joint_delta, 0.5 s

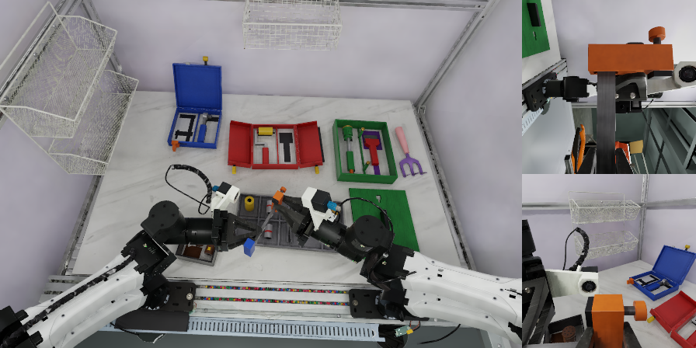R joints 63 52 21 33 3 0, 165 -3 267, 51 86 3, 86 -51 -1, 19. L joints -39 38 13 26 48 -91, 106 49 243, 3 -100 1, -1 1 100, 14. Camera -110 45 853, 51 0 -86, 3 -100 2

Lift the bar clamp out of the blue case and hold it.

R551504500502530496481 L500503500498500500486
